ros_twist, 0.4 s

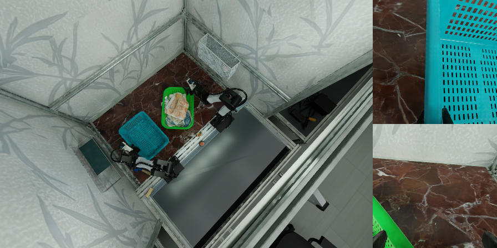R 388 -278 131, 95 -6 -32, -3 -100 9, 92. L 310 402 99, 71 -18 -68, 1 -97 26, 12. Camera -67 167 1302, 17 -16 -97, -68 -73 0

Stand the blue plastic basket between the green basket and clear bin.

right_twist: {linear: {x: 0.000, y: 0.000, z: 0.000}, angular: {x: 0.00, y: 0.00, z: 0.00}}
right_gripper: {position: 0.092}
left_twist: {linear: {x: 0.000, y: 0.001, z: -0.001}, angular: {x: -0.01, y: 0.00, z: 0.01}}
left_gripper: {position: 0.000}
